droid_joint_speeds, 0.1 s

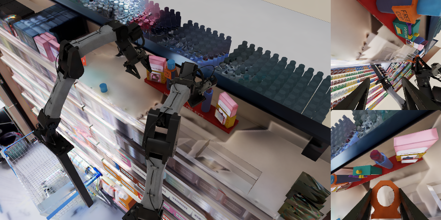R joints 23 116 101 -36 13 45, 511 -126 199, 66 3 -75, -33 -88 -33, 52. L joints -6 131 132 -81 40 -42, 458 141 215, 6 -66 -75, 50 -63 59, 66. Camera -190 -532 1023, 50 42 -75, 64 -77 0

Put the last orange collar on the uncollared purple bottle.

[-0.05, 0.26, 0.30, 0.32, 0.14, 0.21, 0.89, 0.00, 0.00, 0.00, 0.00, 0.00, 0.00, 0.28]
